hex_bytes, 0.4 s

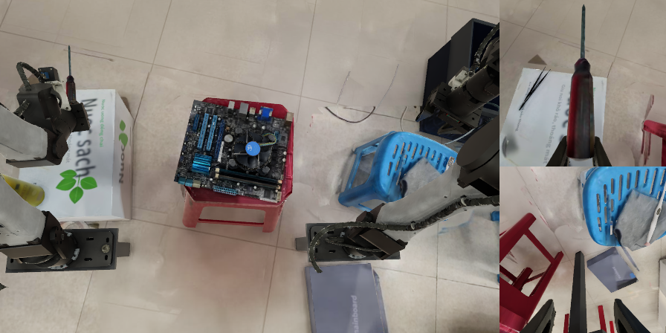R 488 683 279, -6 99 -11, 86 -1 -51, 55. L -360 806 337, -14 73 67, 98 2 18, 22. Camera 1219, 10 97 24, 100 -10 0

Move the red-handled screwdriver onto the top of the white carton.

851C9CACD81672F82A6974425A6ACB8C479876FFFF
